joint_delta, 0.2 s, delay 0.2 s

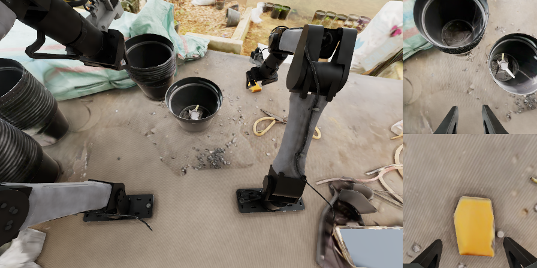R joints -10 131 105 -50 -8 -24, 495 -292 31, 26 11 -96, 26 -97 -4, 79. L joints -12 73 94 -77 3 3, 282 169 301, 54 -14 -83, -26 -97 0, 30. Camera -85 -7 555, 52 -4 -85, -5 -100 1

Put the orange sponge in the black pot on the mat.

R506515493551507515501 L500500500500500500499
